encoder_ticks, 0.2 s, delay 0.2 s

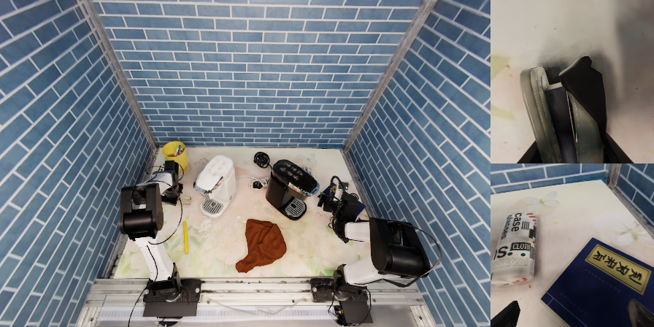R joints -9 88 20 41 2 3, 365 -369 76, 86 -16 -48, -20 -98 -3, 93. L joints 7 112 70 -37 -12 -71, 382 388 27, 18 22 -96, 97 -20 13, 49. Camera -110 57 893, 64 -2 -77, -1 -100 2
1946,3051,2272,2510,2065,2078,93,2127,3320,2847,1631,1916,1241,49

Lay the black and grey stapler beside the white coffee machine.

1946,3051,2272,2510,2065,2078,93,2128,3321,2834,1647,1915,1241,72
